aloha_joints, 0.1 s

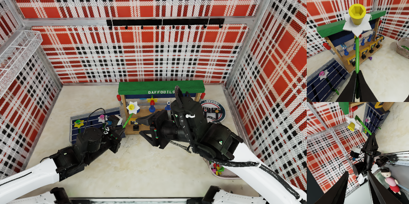R joints 51 60 75 -41 -14 105, 177 -29 383, 37 83 -42, -51 -20 -84, 44. L joints -50 58 36 -1 -15 0, 257 64 231, 77 -52 -38, -59 -80 -9, 7. Camera -130 -72 877, 64 1 -77, 0 -100 -1
[-0.867, 1.008, 0.621, -0.016, -0.255, -0.008, 0.07, 0.882, 1.055, 1.311, -0.708, -0.247, 1.829, 0.47]

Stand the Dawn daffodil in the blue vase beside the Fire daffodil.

[-0.762, 0.956, 0.630, 0.094, -0.003, 0.451, 0.00, 0.882, 1.055, 1.311, -0.708, -0.247, 1.829, 0.47]
